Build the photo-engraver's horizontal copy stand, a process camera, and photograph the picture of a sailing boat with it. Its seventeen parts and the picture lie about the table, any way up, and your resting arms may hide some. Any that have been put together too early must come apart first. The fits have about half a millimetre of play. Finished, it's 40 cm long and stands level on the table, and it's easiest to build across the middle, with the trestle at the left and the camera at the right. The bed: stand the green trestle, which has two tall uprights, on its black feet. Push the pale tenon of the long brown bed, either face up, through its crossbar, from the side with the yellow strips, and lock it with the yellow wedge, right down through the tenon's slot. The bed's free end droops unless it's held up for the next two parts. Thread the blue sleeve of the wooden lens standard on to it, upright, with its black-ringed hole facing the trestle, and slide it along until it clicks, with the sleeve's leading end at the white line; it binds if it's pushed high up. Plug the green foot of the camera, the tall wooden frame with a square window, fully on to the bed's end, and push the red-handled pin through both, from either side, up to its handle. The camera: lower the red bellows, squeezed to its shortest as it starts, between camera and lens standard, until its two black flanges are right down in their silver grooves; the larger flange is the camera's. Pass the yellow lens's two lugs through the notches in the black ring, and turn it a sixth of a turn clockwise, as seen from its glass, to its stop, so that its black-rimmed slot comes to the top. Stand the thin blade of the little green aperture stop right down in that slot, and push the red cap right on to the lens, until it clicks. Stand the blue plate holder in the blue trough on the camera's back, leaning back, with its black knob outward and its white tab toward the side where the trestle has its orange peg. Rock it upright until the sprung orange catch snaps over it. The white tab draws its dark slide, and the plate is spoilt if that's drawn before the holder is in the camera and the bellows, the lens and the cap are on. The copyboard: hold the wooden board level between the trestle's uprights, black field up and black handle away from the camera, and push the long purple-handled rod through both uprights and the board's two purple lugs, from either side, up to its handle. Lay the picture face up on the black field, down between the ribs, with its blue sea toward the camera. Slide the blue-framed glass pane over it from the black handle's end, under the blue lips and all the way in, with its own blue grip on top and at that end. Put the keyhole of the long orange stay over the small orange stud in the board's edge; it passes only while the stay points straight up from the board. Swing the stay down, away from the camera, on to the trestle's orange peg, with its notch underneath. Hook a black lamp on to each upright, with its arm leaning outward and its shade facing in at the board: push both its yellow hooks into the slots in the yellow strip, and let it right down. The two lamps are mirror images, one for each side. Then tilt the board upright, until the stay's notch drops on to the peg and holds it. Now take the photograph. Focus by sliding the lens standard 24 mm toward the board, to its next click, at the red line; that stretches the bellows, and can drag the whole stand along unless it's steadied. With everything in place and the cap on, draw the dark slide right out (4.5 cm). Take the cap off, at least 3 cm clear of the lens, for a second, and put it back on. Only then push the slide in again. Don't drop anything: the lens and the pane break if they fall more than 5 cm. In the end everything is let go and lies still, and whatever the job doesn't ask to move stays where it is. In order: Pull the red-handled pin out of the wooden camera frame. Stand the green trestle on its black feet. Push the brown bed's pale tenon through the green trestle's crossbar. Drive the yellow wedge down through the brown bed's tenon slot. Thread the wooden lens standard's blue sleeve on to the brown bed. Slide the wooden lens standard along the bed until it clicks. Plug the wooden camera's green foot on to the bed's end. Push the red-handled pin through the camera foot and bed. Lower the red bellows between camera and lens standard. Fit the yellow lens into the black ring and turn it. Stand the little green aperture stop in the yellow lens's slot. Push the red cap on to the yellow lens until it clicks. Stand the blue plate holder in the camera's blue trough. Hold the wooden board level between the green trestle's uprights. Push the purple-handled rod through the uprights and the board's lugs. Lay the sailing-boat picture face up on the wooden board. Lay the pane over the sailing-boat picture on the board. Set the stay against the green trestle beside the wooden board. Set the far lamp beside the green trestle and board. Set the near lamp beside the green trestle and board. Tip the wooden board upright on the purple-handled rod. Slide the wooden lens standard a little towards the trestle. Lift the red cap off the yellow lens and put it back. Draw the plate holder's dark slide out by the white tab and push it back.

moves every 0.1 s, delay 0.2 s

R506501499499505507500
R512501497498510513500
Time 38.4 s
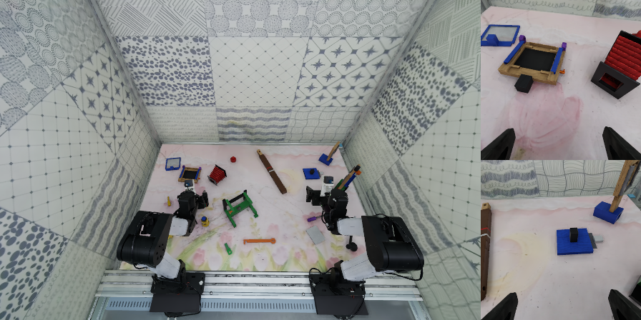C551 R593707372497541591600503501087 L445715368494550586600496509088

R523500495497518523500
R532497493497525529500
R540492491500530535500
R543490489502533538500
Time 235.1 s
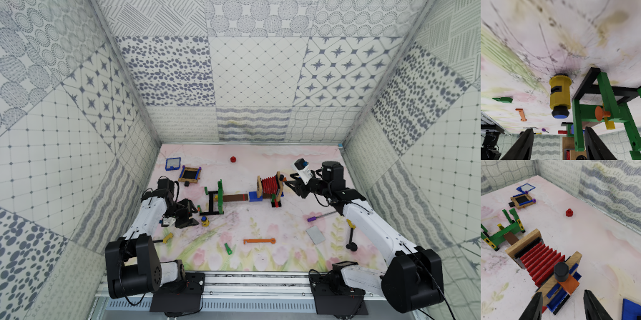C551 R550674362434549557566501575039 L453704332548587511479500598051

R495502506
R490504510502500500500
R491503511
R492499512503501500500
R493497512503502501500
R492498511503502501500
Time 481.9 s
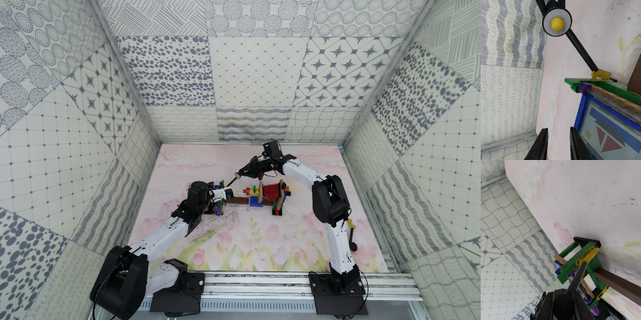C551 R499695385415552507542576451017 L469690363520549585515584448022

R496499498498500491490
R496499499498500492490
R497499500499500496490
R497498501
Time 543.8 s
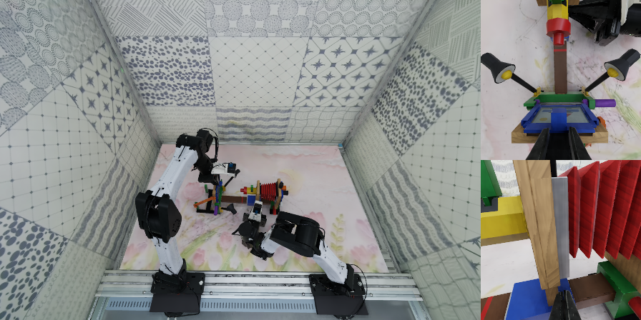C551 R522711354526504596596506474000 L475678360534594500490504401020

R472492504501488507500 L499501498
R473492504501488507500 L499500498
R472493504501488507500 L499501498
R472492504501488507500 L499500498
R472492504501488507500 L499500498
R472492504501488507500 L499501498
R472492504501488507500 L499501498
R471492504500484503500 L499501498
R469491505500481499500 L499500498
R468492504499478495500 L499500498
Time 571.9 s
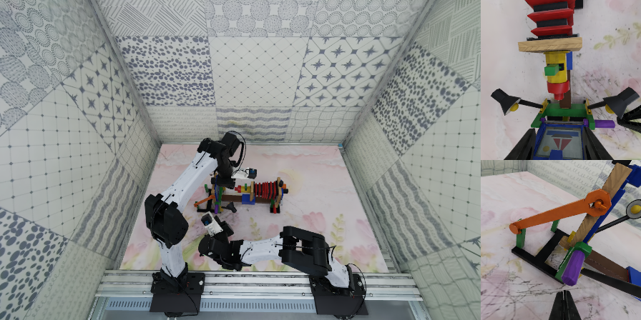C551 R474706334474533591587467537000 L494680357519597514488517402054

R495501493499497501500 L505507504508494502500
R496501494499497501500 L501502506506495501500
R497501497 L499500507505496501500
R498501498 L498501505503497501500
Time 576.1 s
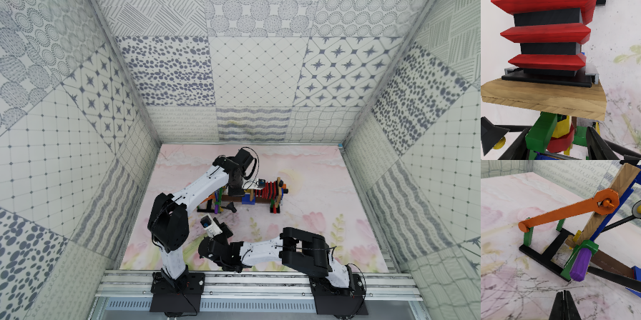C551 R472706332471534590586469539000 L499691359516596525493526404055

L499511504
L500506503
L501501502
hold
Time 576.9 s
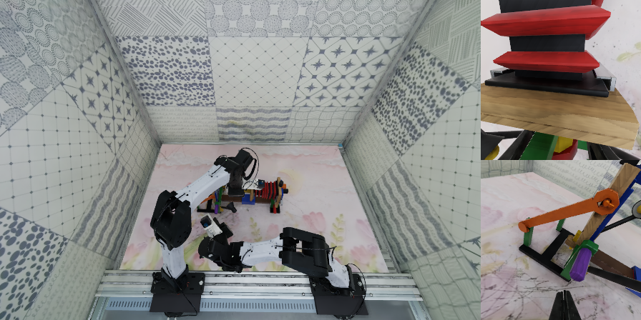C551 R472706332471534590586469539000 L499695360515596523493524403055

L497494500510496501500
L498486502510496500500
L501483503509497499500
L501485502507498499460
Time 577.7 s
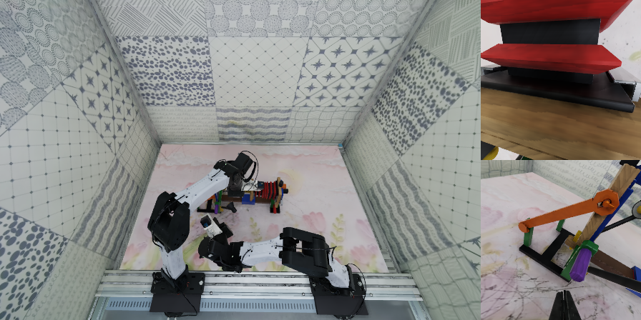C551 R472706332471534590586469539000 L498697361513595530495531405033

L500493499502499500469
L500493500
L500493500
L500494500
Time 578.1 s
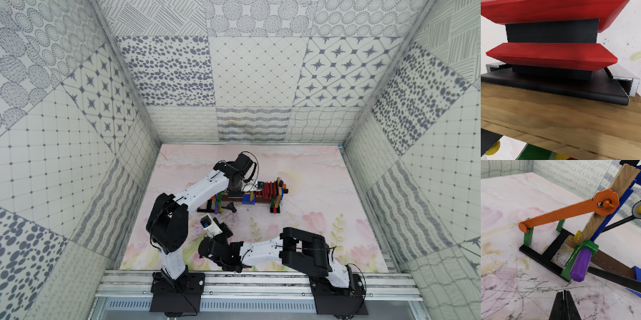C551 R472706332471534590586469539000 L498696361512594532496532405032

L500494500
L500494500
L500494500
L501494500
L501494501
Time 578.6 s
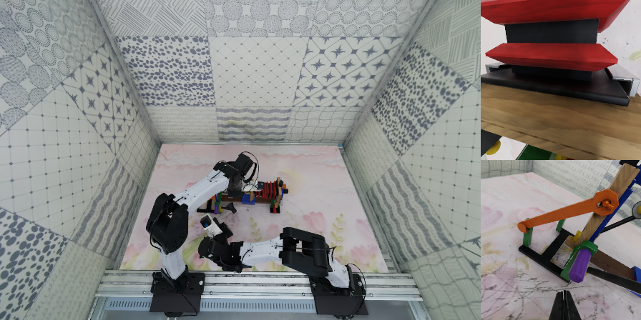C551 R472706332471534590586469539000 L498696360512594531496532405032

L501494502
L502494503
L502494504503500498490
L502494504503500498490
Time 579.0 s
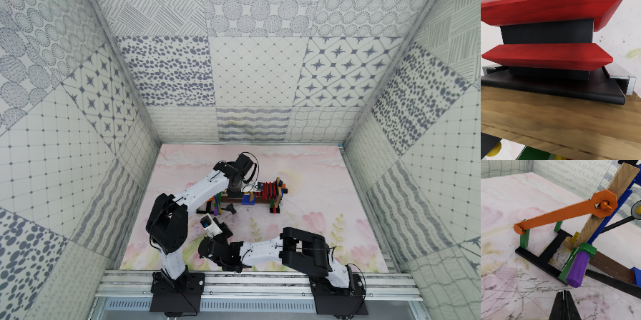C551 R472706332471534590586469539000 L497696359511595530495531405032

L502494504503500498490
L502495504502500498490
L503495504502500498490
L503495505503500498490
L503495505502500498490
L502497504
L502499503501500499490
L501501502
L501502501500500500490
L501503501
L500504501
L500504501
L500504501
L500504501499500501514
L500504501499500501513
L500504501499500501512
L498514497496500503500
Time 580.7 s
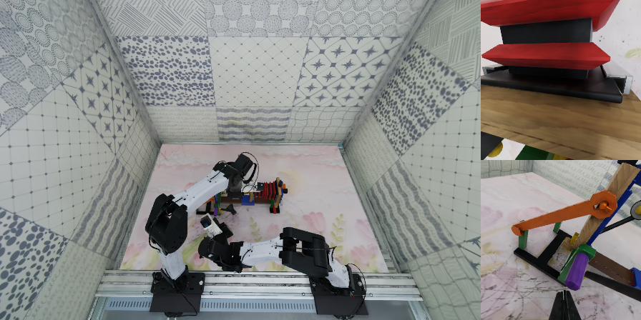C551 R472706332471534590586469539000 L498693360514593534496534406044

L498524497494500505500
L498524497494500505500
L498523496494500505500
L498519496495500504500
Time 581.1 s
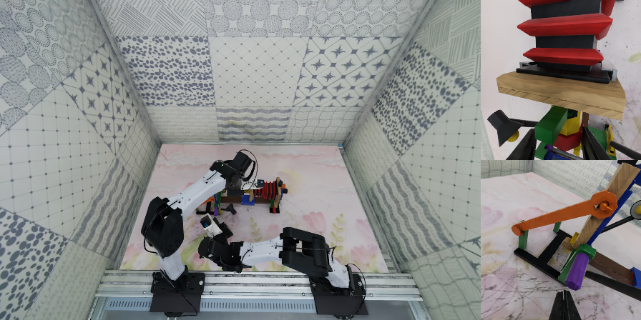C551 R472706332471534590586469539000 L498691360515593535497535407045

L498510496497500502500
L498501496
L499498497499500500500
L499496498500500499500
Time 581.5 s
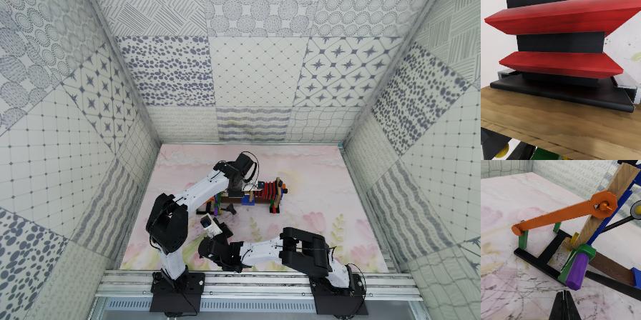C551 R472706332471534590586469539000 L498695361512594533496533406045

L499496498
L500495498
L499495498
L499495498
L499495498
L500495498
L500495498
L500495498
L499496498
L499496498
L500497498
L500497498
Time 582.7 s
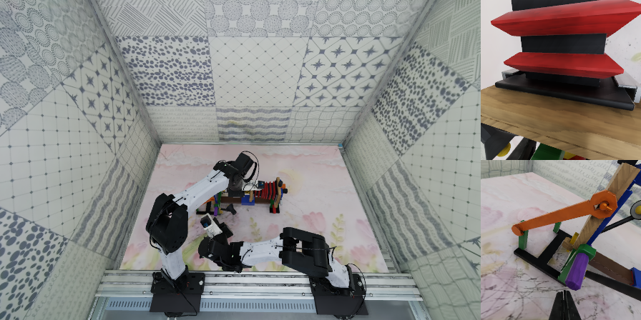C551 R472706332471534590586469539000 L498695361512594533496533406045

L500497498
L500497499
L500498499
hold
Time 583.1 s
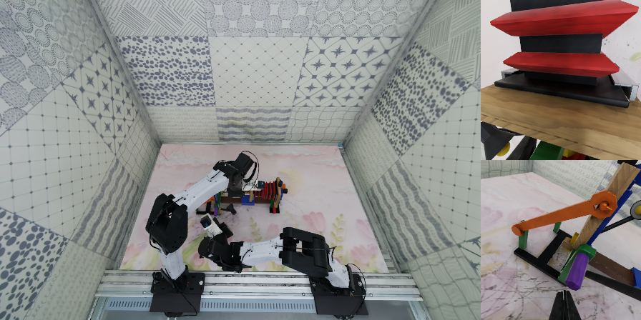C551 R472706332471534590586469539000 L498694361513594532496533406045

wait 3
L499500499
L499500498
L499501497
L498502496
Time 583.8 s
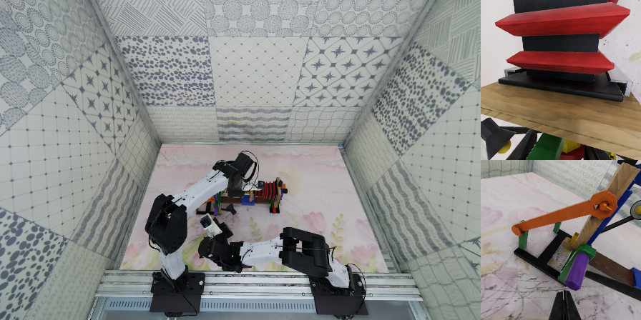C551 R472706332471534590586469539000 L498694360513594533496533406045

L498503496
L498504496
L498506496
L498507497
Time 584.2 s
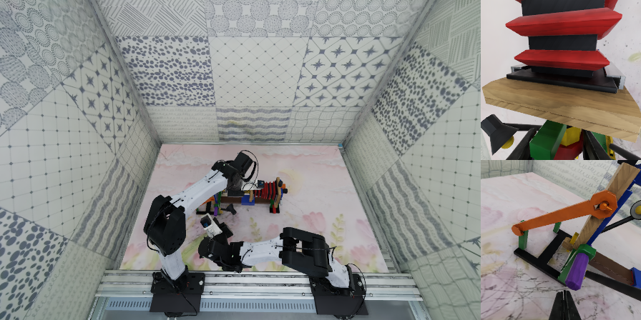C551 R472706332471534590586469539000 L498693360514593533497534406045

L498507497
L499505498
L500504499
L500502500
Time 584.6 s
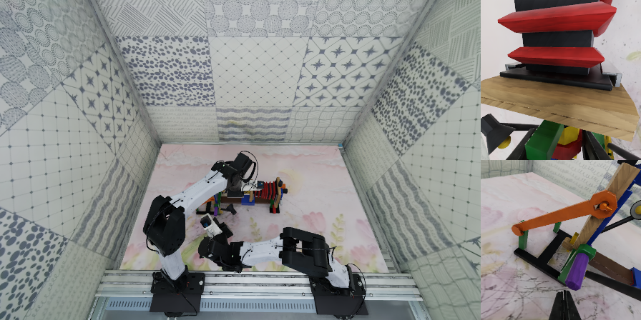C551 R472706332471534590586469539000 L497694359513594532497533406045

hold
hold
hold
L500501500500500500460
L500501500500500501460
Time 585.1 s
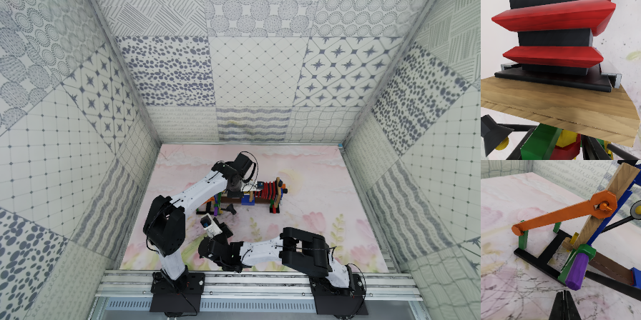C551 R472706332471534590586469539000 L497694359513594533497533406045

L500501500500500500468
L500500501501500500468
L500500501500500500468
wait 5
L501499501
L502499501
L502499501
L503499501
L504499501
L505499501
L505500501
L505500501
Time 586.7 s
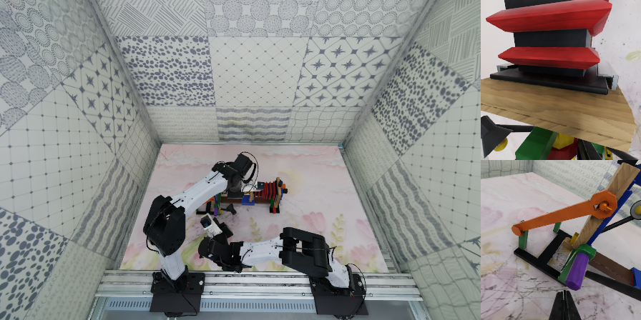C551 R472706332471534590586469539000 L497694359513594533496533406033

L505501501
L505501501
L505501501
L504501501
L504501501
L504501501
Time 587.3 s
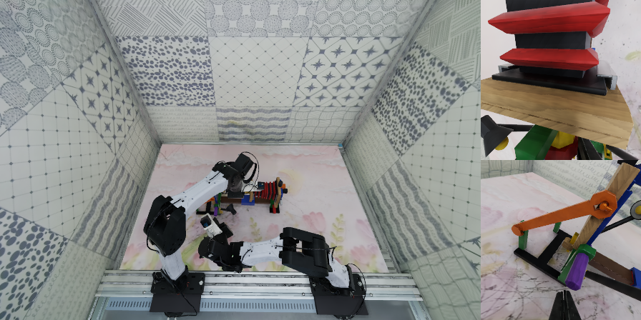C551 R472706332471534590586469539000 L498694359512594532496533406033

L504501501
L504501501
L504501501
L504500501
L504500501
L503500501
L503500501
L503500501
L503500501
L503500501
L503500501
L503500501
L503500501
L503500500
L502500500
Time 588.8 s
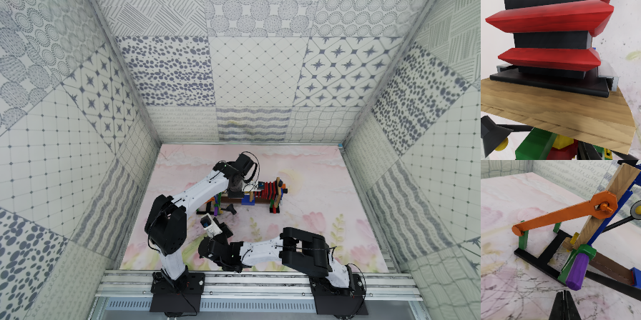C551 R472706332471534590586469539000 L498694359512594532496533406033

hold
hold
hold
hold
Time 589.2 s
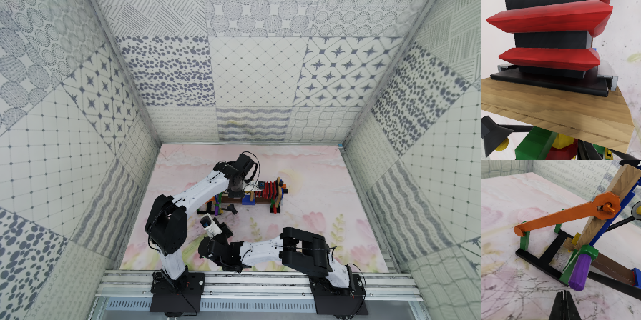C551 R472706332471534590586469539000 L499694360513594533497533406033

L501500499
hold
L502500499
L502500499
L502500499
L502499499
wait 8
L499500499
L498499499
L498500499
L497500499
L497500499
L496500499
L496500499
L496500499
L496500499
L496500499
L496500499
L497500499
L497500499
L497500499
L497500499
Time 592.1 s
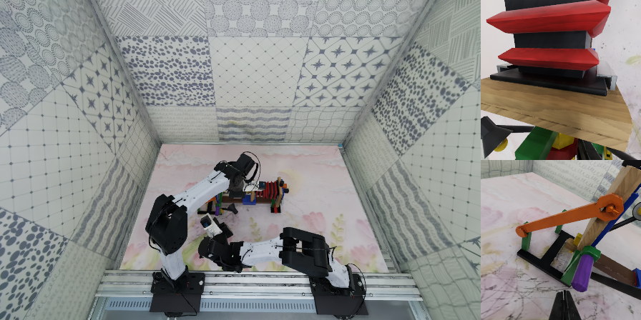C551 R472706332471534590586469539000 L499694360513594532497533406033

L497499499
L497499500
L497499500
L497499500
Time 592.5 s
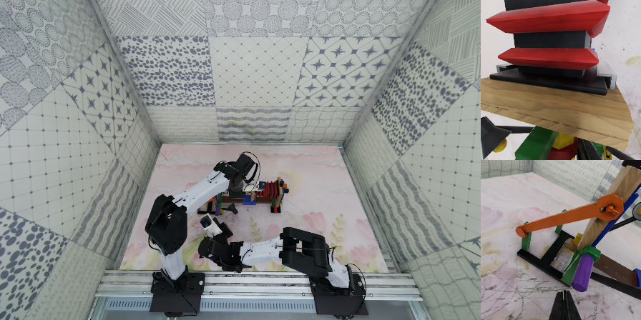C551 R472706332471534590586469539000 L499694359514594532496533406033

L497499500
L497499500
L497499500
L497499500
L497499499
L498499499
L498500499
L498501500
L498501500
L498501500
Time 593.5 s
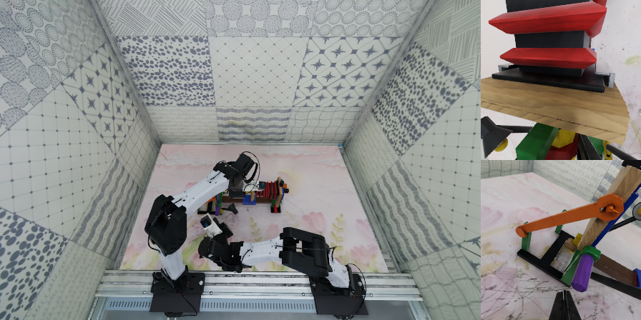C551 R472706332471534590586469539000 L499694359514594532496533406033

L498501500
L498501500
hold
L499502500
L500503500
L500503500
L500504500
L501504501
L502504501
L503504501
L503504501
L504504501
L504504501
L504504501
L504504501
L504504501
L503504501
L503504501
L503504501
L503503501
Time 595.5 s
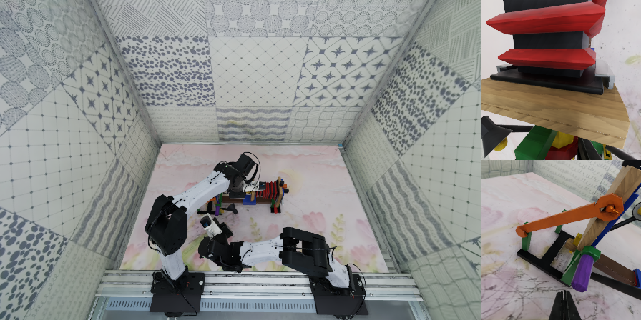C551 R472706332471534590586469539000 L499694359513594533496534406033

L503502501
L503502501
L503502501
L503502500
L503502500
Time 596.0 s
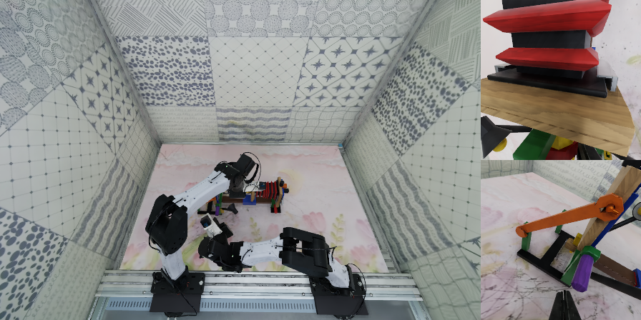C551 R472706332471534590586469539000 L499694360512594533497534406033

L503502500
L504503500
L504504500
L505504500
L505504500
L506505500
L506505500
L506505500
L506505500
L506505500
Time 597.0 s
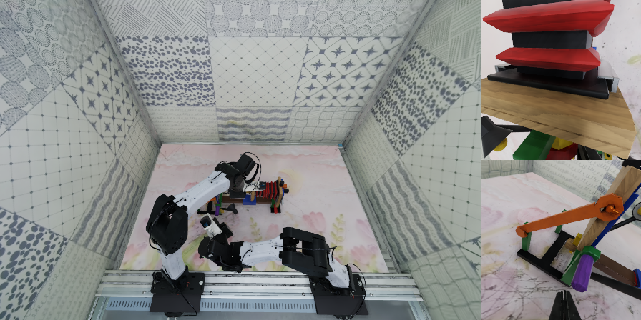C551 R472706332471534590586469539000 L499694360511594533497534406033

L506505500
L506505500
L506505500
L506505500
L506504499
L506505499
L506505498
L506505497
L505505497
L505505497
L505505497
L505505497
L505505497
L505505497
L504505497
L504504497
L502505497
L502504497
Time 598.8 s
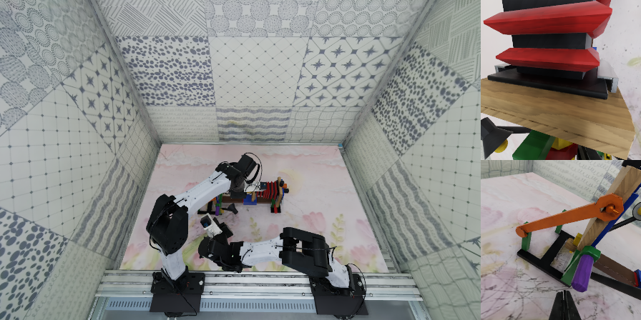C551 R472706332471534590586469539000 L500694360512593534497535406033

L502505497
L500504498
L499503498
L498502499
L498501499
L497500499
L497500499
L498500499
L498500499
L497500499
L497500500
L497500499
L497500499
L497500499
L497500499
R505498492500501498500 L497499499
R509496485 L498499500
R518485481500500495500 L498499499
R526474478501498494500 L498499499
R527473482501498494500 L498499499
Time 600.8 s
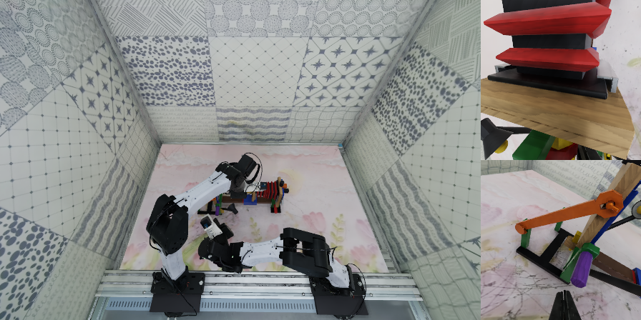C551 R473705330472535589585466540000 L500694360512593534497535406033

R531473489501500496500 L498499499
R534478493501500495500 L498499499
R540480494501500494500 L498498500
R531486495501500495500 L498499500
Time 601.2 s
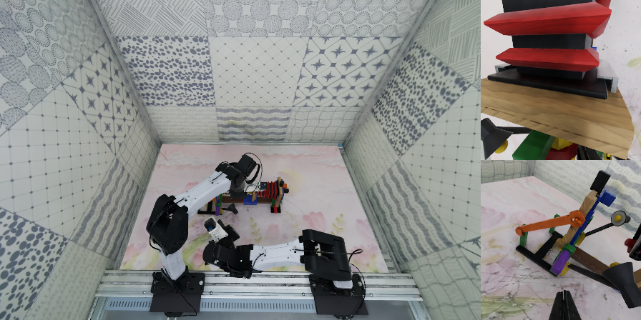C551 R481694325470535589584465542000 L500694360512593534497535406033

R532488501501503500530 L498498499
R536493506501506502530 L498498500
R544495511501508504520 L498498500
R533494510501507505500 L498498499
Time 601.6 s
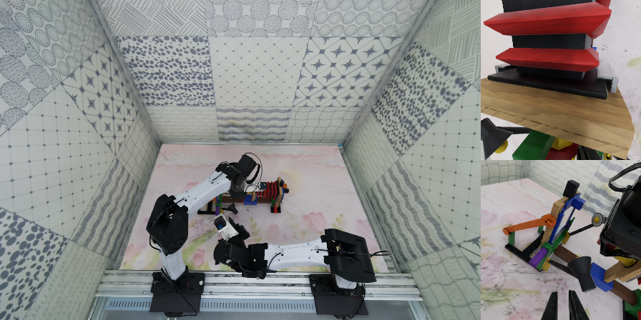C551 R491689324471535589584465541029 L500694360512593534497535406033

R534494513501509508500 L498498499
R535497514500510511500 L498498500
R543500516500512512500 L498499500
R534499514500511511500 L498498500
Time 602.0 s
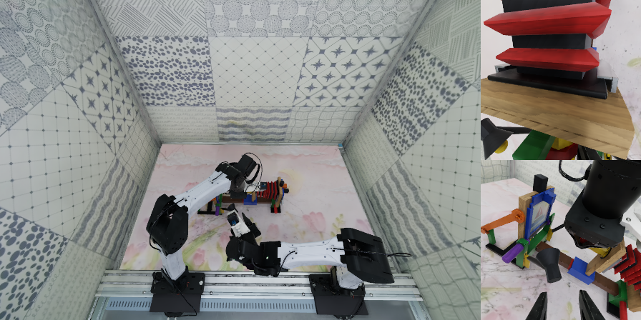C551 R502687328475533591588469535030 L500694360512593534497535406033

R534499512501511512500 L498498499
R536502511501511512500 L498498499
R545505512501513512500 L498499500
R535502511501511510500 L498499500
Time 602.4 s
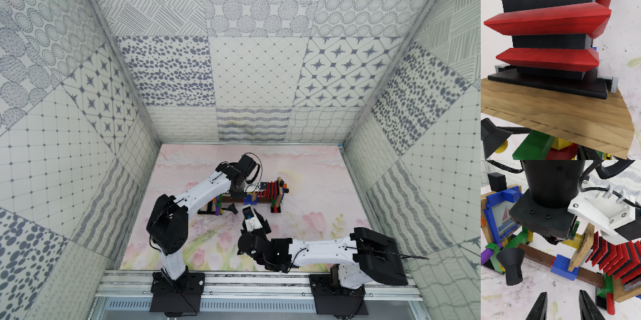C551 R513686332482531593594478526030 L500694360512593534497535406033

R535502509501511511500 L498499499
R537504508501511511500 L498499499
R544508508501512511500 L498498500
R536506507502510509500 L498498500
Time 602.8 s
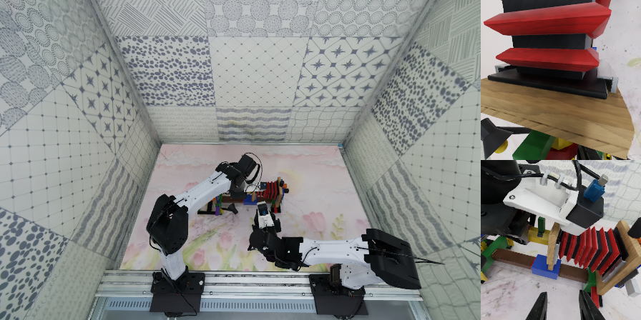C551 R525687335489530595598487515030 L500694360512593534497535406033

R530506504502509508500 L498499499
R525505503502507507500 L498498500
R524506502501507506500 L498498500
R522505502501506505500 L498498500
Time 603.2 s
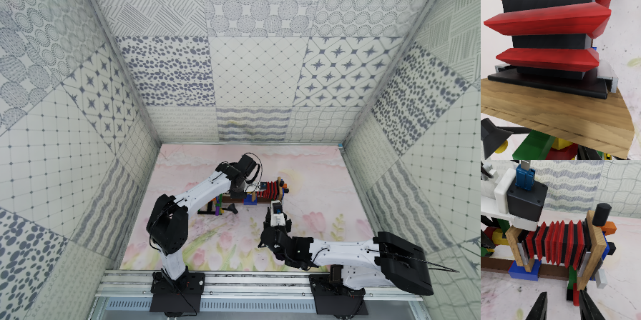C551 R535688336495528596600495507030 L500694360512593534497535406033

R518505501501505504500 L498499500
R515506501501504503500 L498499500
R513506500501504502500 L498499499
R512505500501504501500 L498499499
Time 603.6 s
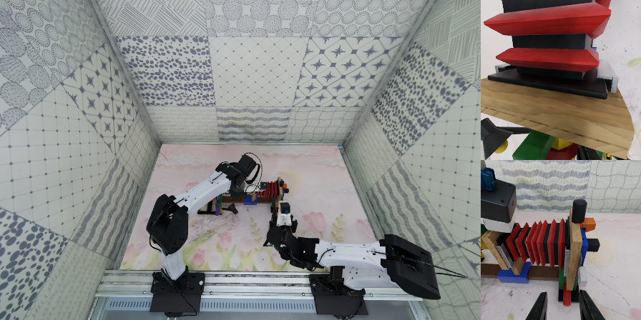C551 R541689337498527596600499503030 L500694360512593534497535406033

R513505500501504501500 L498498500
R514506500500504500500 L498498500
R513506500500503500500 L498499499
R510506500 L498499499
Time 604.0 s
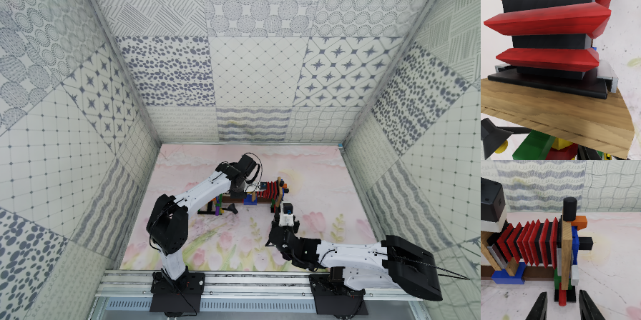C551 R543690337500527596600500500030 L500694360512593534497535406033

R508506500 L498498500
R506506500 L498499500
R505505499 L498499500
R505505499 L498498499
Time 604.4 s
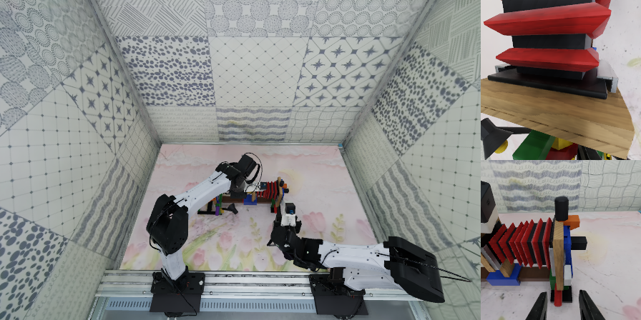C551 R544690337501527596600501499030 L500694360512593534497535406033

R505505499 L498499500
R504504499 L498499500
R502501500 L498499500
L498498499
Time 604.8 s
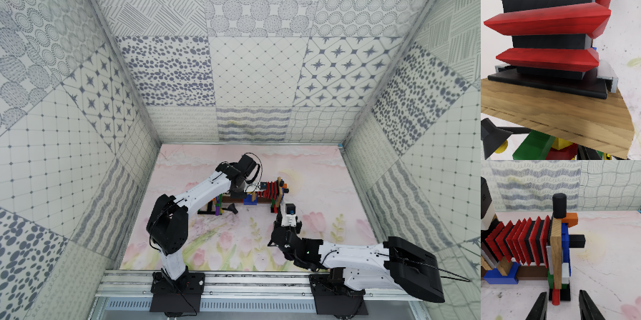C551 R545691337501527596600499499030 L500694360512593534497535406033

L498499499
L498499500
R498500508502501502500 L498499499
R496500515503500503500 L498499500
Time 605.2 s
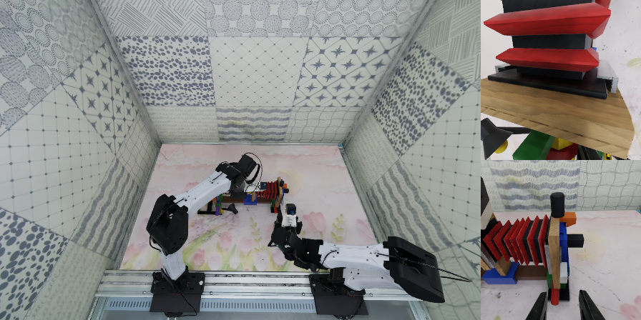C551 R545691337501527596600500499030 L500694360512593534497535406033

R495501514502500503500 L498499500
R493503512501497501500 L498498500
R490503511500495500500 L498499500
R492506511499495498500 L498499500
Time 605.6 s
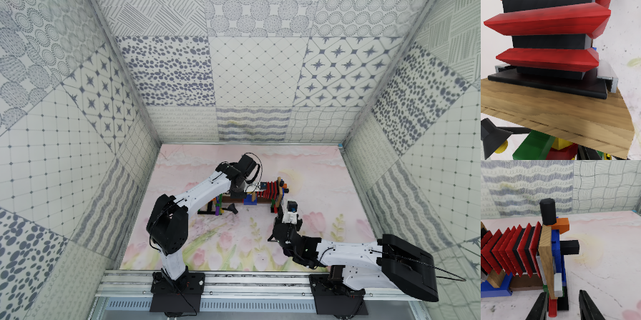C551 R546690341505524597600504494030 L500694360512593534497535406033

R492507508498495497500 L498498500
R492507506498495497500 L498499499
R494508506498496497500 L498499500
R495509507497497497500 L498499500
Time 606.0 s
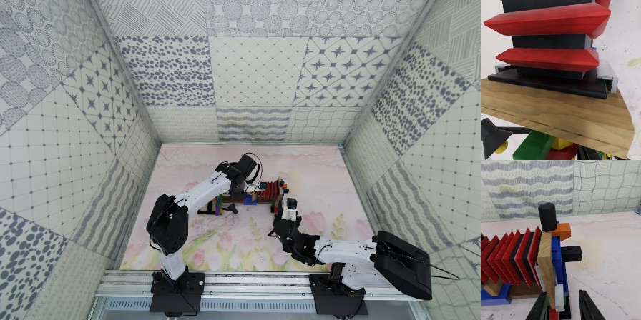C551 R547691344505523597600504494030 L500694360512593534497535406033

R496509507497497497500 L498499499
R494507505498496498500 L498498500
R492505503498496498500 L498499500
R491504501498495498500 L498498500
